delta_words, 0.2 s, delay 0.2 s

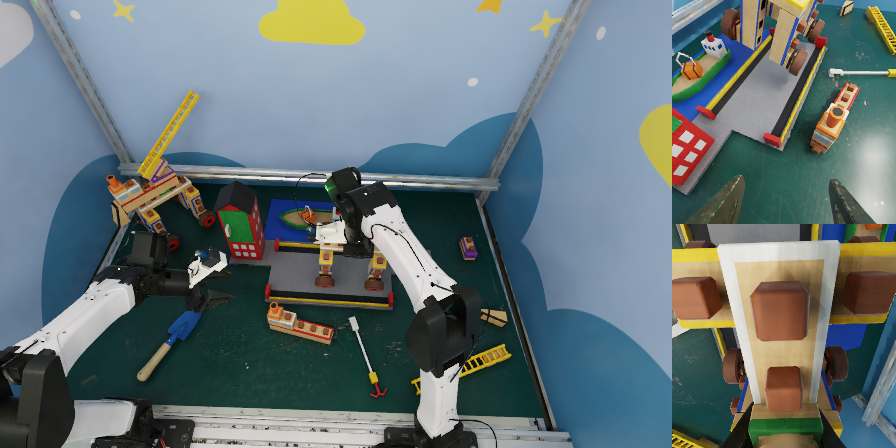R 79 699 496, 10 94 32, 5 -33 94, 31. L -225 750 411, 80 54 26, 32 -1 -95, 61. Camera 901, 3 78 62, 100 -3 0

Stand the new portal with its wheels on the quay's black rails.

R right 2 down 3 near 7 tipnear 2 tipright 1 close 31 L right 0 tipaway 0 open 1
